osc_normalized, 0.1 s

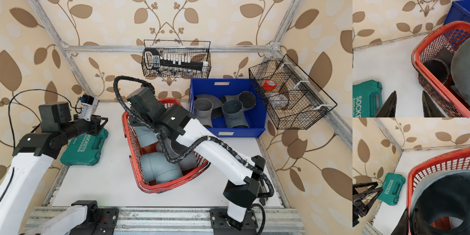R 310 93 375, 64 53 -55, 33 -85 -41, 9. L 328 265 316, 79 -25 -57, -30 -95 0, 36. Camera -54 -59 799, 63 1 -78, 0 -100 -1

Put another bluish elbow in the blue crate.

[-0.012, -0.025, 0.103, 0.048, -0.040, 0.011, 1.00, 0.000, 0.000, 0.000, 0.000, 0.000, 0.000, 0.24]
